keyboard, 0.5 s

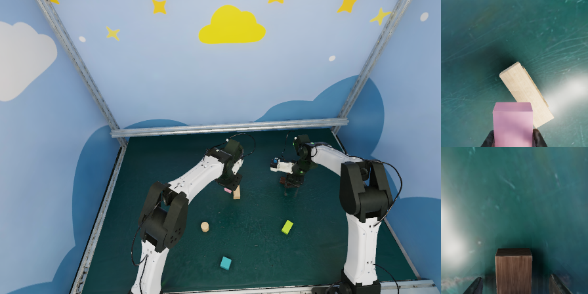R 280 815 496, -23 97 8, 35 0 94, 61. L 20 749 439, 17 97 19, 86 -5 -51, 27. Camera 832, -2 76 65, 100 3 0

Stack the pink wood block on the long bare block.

L> d21 f4 s1 q16 x27
